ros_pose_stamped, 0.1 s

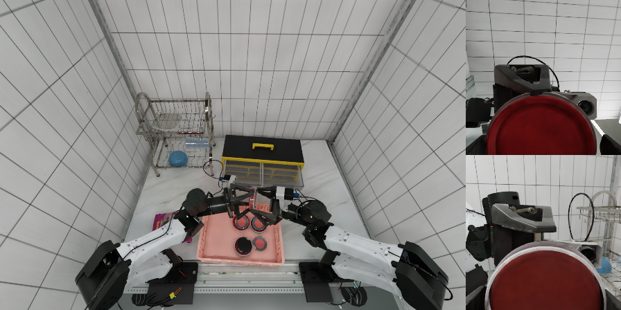R 172 -14 295, 25 94 22, 97 -25 -3, 81. L 172 -1 301, 12 -99 12, 5 13 99, 92. Camera -124 68 886, 64 0 -77, 0 -100 0
right_pose: {position: {x: 0.1723, y: -0.0139, z: 0.2946}, orientation: {x: -0.501, y: -0.374, z: -0.613, w: 0.483}}
right_gripper: {position: 0.0810}
left_pose: {position: {x: 0.1720, y: -0.0007, z: 0.3008}, orientation: {x: 0.660, y: 0.062, z: 0.021, w: 0.748}}
left_gripper: {position: 0.0920}

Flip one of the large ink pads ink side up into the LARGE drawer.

right_gripper: {position: 0.0702}
left_pose: {position: {x: 0.1749, y: -0.0038, z: 0.2971}, orientation: {x: 0.662, y: 0.068, z: 0.021, w: 0.746}}
left_gripper: {position: 0.0907}
